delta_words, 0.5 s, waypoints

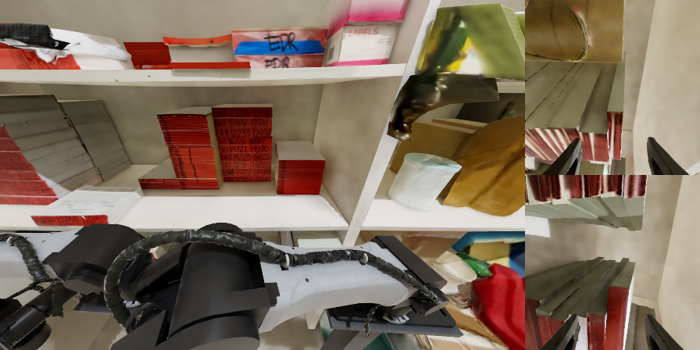R -63 523 229, -13 27 95, -3 -96 27, 60. L -509 475 285, 21 11 97, 1 -99 11, 60. Camera 763, 0 49 87, 100 0 0

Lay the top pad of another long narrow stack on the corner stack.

R down 9 away 47 tipaway 2 cw 5 tipright 1 open 1 L right 13 down 4 away 41 tipaway 2 cw 4 open 1
